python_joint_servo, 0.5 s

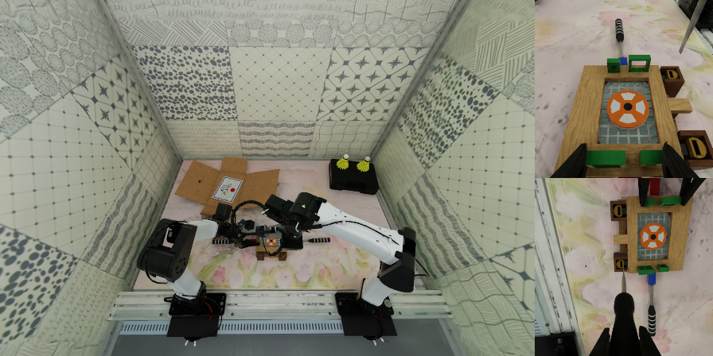R joints 61 98 98 -84 2 -27, 164 -20 194, 6 8 -100, 100 -3 5, 23. L joints -15 94 36 -7 62 65, 234 92 58, -5 -91 -42, -100 5 0, 56. Camera -94 53 859, 63 0 -77, 0 -100 0
right.servo_j([1.071, 1.703, 1.709, -1.461, 0.027, -0.474])
right.gripper.move(0.023)
left.servo_j([-0.255, 1.643, 0.620, -0.124, 1.084, 1.126])
left.gripper.move(0.056)

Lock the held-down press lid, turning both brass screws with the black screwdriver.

right.servo_j([1.064, 1.682, 1.599, -1.375, 0.022, -0.489])
right.gripper.move(0.010)
left.servo_j([-0.256, 1.670, 0.605, -0.147, 0.966, 1.116])
left.gripper.move(0.046)
